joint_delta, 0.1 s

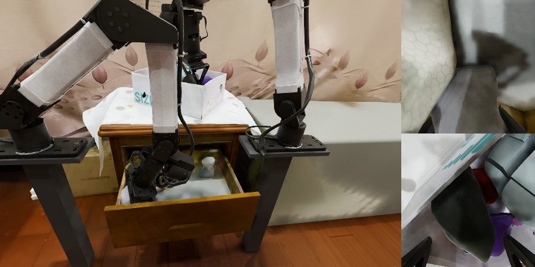R joints 47 107 90 -72 13 -61, 270 -74 367, 18 -12 -98, 94 32 13, 88. L joints -91 143 54 -28 -7 -24, 18 123 67, 14 44 -89, -91 -30 -29, 67. Camera -410 -2 523, 86 -14 -49, -13 -99 6

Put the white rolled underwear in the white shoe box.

R502501500493496496499 L500498502502498499489
